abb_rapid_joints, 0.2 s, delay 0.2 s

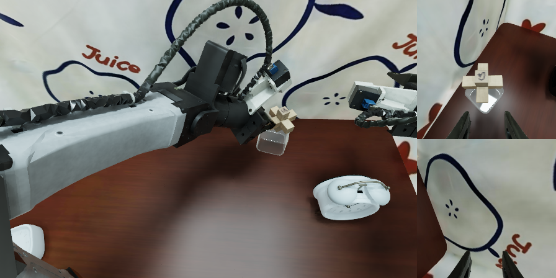R joints -18 69 46 -3 -24 -91, 382 -284 230, 91 13 -40, 42 -13 90, 37. L joints -33 100 67 -8 21 18, 367 -79 143, 39 -68 -62, -87 -49 0, 40. Camera 56 2 552, 52 7 -85, 8 -100 -4
T_ROB_R: MoveAbsJ [-18.3,69.1,46.3,-3.3,-23.6,-90.6], vmax, fine, tool0;
T_ROB_R: g_MoveTo 36.7;
T_ROB_L: MoveAbsJ [-32.9,100.3,66.6,-8.0,21.2,18.0], vmax, fine, tool0;
T_ROB_L: g_MoveTo 39.7;

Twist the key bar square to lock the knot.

T_ROB_R: g_MoveTo 36.4;
T_ROB_L: MoveAbsJ [-32.3,99.3,67.5,-9.1,21.5,18.7], vmax, fine, tool0;
T_ROB_L: g_MoveTo 40.3;
